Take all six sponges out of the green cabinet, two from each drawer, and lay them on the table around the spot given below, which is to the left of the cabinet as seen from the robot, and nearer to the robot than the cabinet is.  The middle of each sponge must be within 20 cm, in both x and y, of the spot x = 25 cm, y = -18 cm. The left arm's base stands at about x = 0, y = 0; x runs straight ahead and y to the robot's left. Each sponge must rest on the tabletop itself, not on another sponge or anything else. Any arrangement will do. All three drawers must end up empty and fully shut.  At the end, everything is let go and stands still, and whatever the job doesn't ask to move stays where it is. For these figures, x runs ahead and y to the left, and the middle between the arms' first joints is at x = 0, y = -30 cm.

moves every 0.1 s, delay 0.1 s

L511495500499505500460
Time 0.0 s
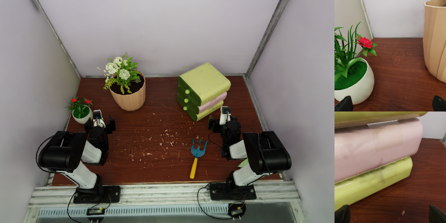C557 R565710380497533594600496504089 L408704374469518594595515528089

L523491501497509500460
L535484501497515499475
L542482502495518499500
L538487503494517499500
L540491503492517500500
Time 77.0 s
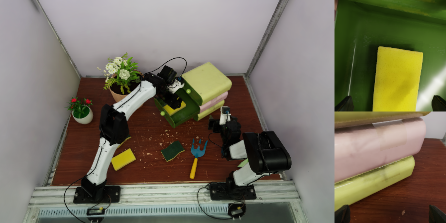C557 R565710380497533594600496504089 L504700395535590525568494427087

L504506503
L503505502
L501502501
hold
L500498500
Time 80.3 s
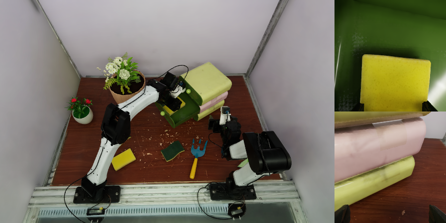C557 R565710380497533594600496504089 L507710396535590526568494427053

L501435489506508497490
L500424486507509499490
L498425481506508501490
L496446482504506502490
L494469484502505503490
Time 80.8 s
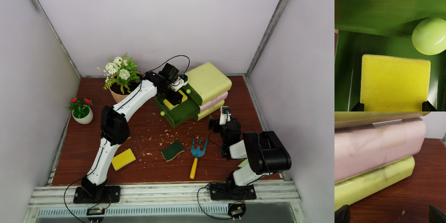C557 R565710380497533594600496504089 L509692395540587528563496423053

L491488488500503504490
L491491494501502503490
L494489497
L495488498
L496488499
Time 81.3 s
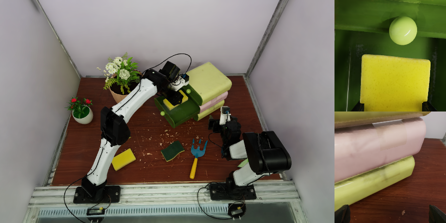C557 R565710380497533594600496504089 L508690392538589526561496421053

L496488500
L497491500
L499495500
hold
L500504500
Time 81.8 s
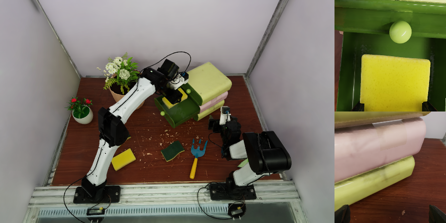C557 R565710380497533594600496504089 L507686391539588528560499420053

L500504500
L501504500
L501503501
L501502501
L501502501
L501501501
L501502501
L501502501
L495498488499500500490
L489494476
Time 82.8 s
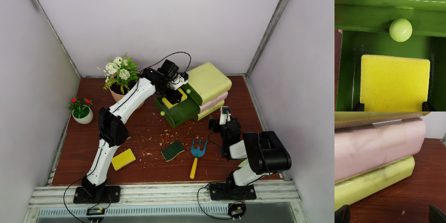C557 R565710380497533594600496504089 L507687391538588527560499420053

L482488465498500500490
L484473464
L486467465503500496490
L491476476503499497490
L490484475501499498490
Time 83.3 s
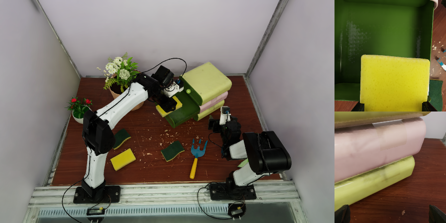C557 R565710380497533594600496504089 L499682375537590524559497420053

L487490472
L482491464498499500490
L488486473
L488484472
L484491468500499499490
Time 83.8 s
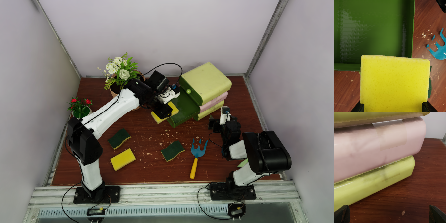C557 R565710380497533594600496504089 L495680365537590523559496419053

L480497460498499500490
L486494471
L487496472
L485502470500499500490
L481508462
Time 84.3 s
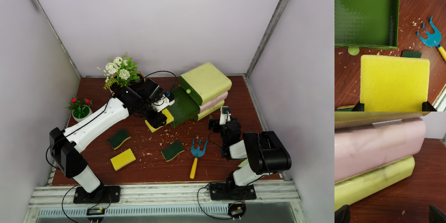C557 R565710380497533594600496504089 L489678352537590522559495419053

L487503472
L487504475
L487509474501498498490
L483516467500499499504
L489509476
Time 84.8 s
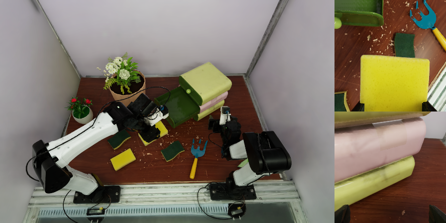C557 R565710380497533594600496504089 L482682338536591520558495418052

L491511479502498497490
L491518479502498497490
L487527472501498499504
L492517481501498498500
L495519488502497497490
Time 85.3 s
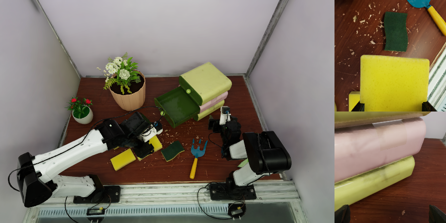C557 R565710380497533594600496504089 L476690325537591519556495417052

L496526490502497497490
L494536486502498498504
L497525490
L501524497502498497500
L504528501503497496490
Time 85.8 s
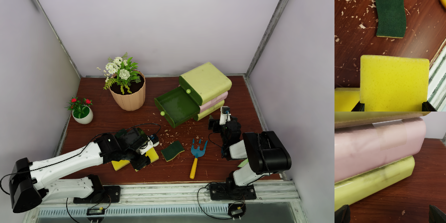C557 R565710380497533594600496504089 L473702319536591519556495417052

L502539500502498497490
L503529500502498498504
L507525504502498496500
L509524506503498496500
L505531504502498498500
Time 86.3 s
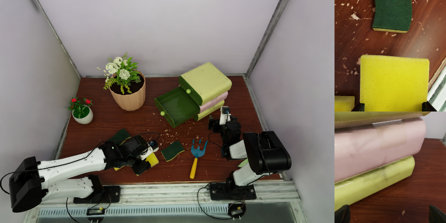C557 R565710380497533594600496504089 L472715318537591520557495418052

L504528503
L506516505502499497500
L507512505502499496500
L506511504502499497500
L503514502
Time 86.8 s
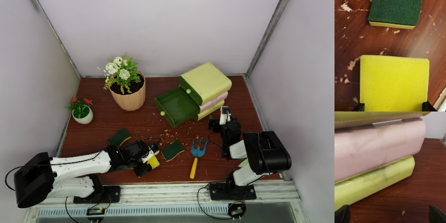C557 R565710380497533594600496504089 L473723318538590521557495418052

L502513501
L502512502
L502511502
L501512501
L500511501
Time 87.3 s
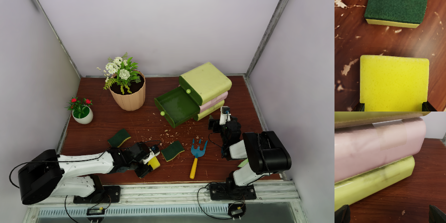C557 R565710380497533594600496504089 L473728318538590522558495418052

L500508501500499500536
L500505501500499500536
L500503500500500500522
L499504500
L498504499
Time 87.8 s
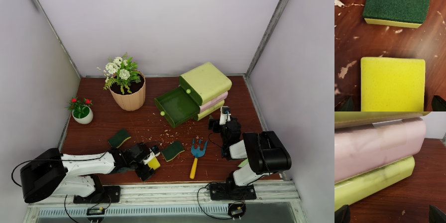C557 R565710380497533594600496504089 L474729318539590522558495418087

L498504499
L498504499
L498503499
hold
hold
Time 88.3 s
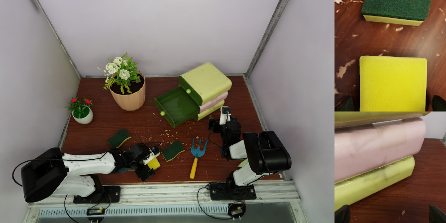C557 R565710380497533594600496504089 L473730318538590522558495418087

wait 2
L500488500
L500476501
L502460505502500497500
L507448510505500493500
L509454518509501489500
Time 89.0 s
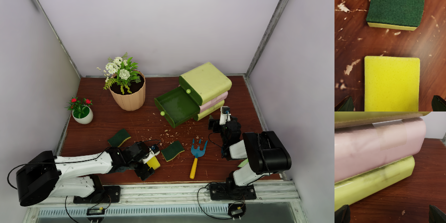C557 R565710380497533594600496504089 L474723319541588523557495418087

L508464524511501487500
L511474531511502487500
L518475536512503485500
L522476537512504485500
L525478539511505487460
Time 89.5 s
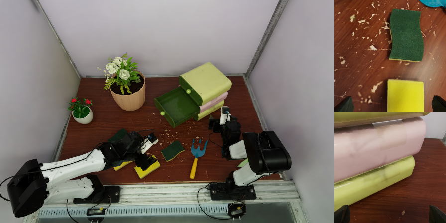C557 R565710380497533594600496504089 L476712330552578535559497419087

L527477541510505488460
L529473545510505488476
L525472535510504488500
L525472536509504489500
L524476537508504490500
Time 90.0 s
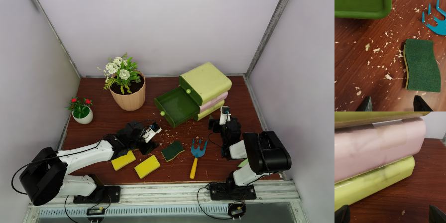C557 R565710380497533594600496504089 L482710343559571539557498418046

L526477546507504491500
L521478535507503492500
L522478534507503493500
L523479535507504493500
L520482533506503494500
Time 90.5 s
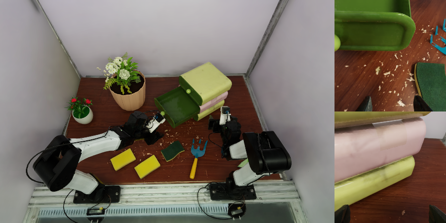C557 R565710380497533594600496504089 L488707356563566541556498417046

L520484532505502494500
L521485529505502495500
L530485532505502493500
L535486532507502491500
L540487531507502490500
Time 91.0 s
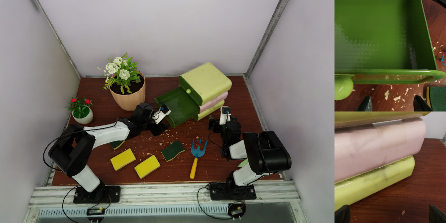C557 R565710380497533594600496504089 L497707368566562543555499417046

L544486529508502488500
L541482526508501488500
L543480526509501487500
L544479527509500486500
L541479527509500487500
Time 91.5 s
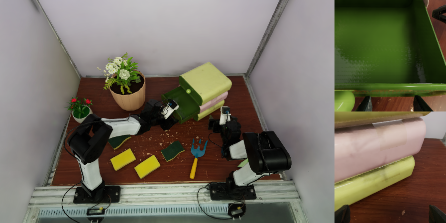C557 R565710380497533594600496504089 L508708377570555545554499416046

L540479526508500488500
L537480524507500489500
L535480524507499490500
L530482520506499492500
L525483517505499493500
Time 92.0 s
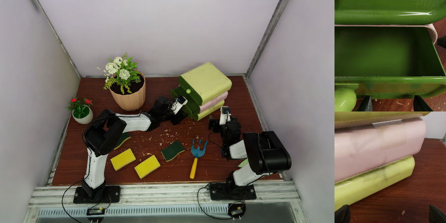C557 R565710380497533594600496504089 L520707385575547547554499416046

L521484515504500494500
L519485513504500495500
L517487511504500496500
L516488509503500497500
L515490509502500497500
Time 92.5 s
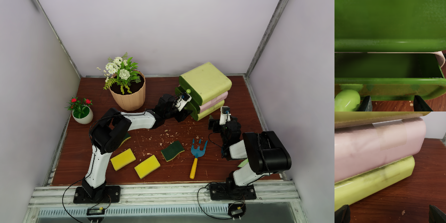C557 R565710380497533594600496504089 L526706389576544549555499416046

L514491509502500498500
L513493508
L510494505
L508495504
L506495503
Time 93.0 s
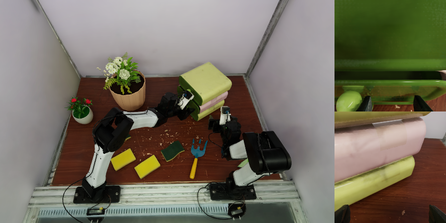C557 R565710380497533594600496504089 L528705391576542549555500416046

L506495503
L506495503
L506495503
L505495502
L504496501
L502497501
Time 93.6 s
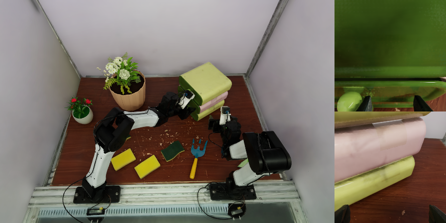C557 R565710380497533594600496504089 L530704391576542550555500416046

hold
hold
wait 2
L489504494
L479507489
L471519493
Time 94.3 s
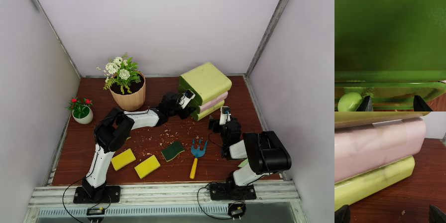C557 R565710380497533594600496504089 L529705391576542550555500416046

L469518500
L473507511504500496500
L477509519505501495500
L483517518504502497500
L487526514502503499500
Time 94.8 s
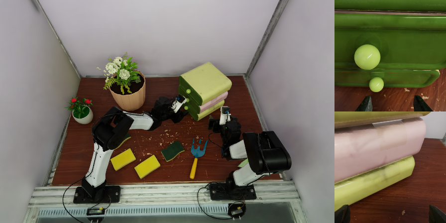C557 R565710380497533594600496504089 L519715393576541550556498417046

L491521507
L499509509502502499500
L505499512504502498500
L507499514504502498500
L503502509503502499500
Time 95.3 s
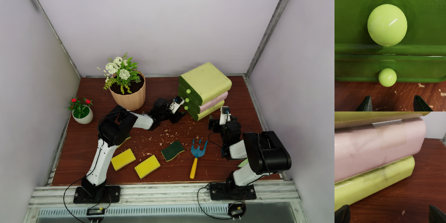C557 R565710380497533594600496504089 L519722396576542550555498417046

L501504506
L501502506
L503500508
L504501507
L503504505
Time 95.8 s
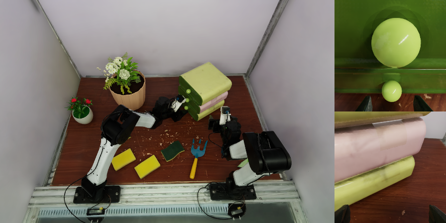C557 R565710380497533594600496504089 L521722400577540550555499416046

L503506503
L501507501
L499507499
L497507499
L496507498
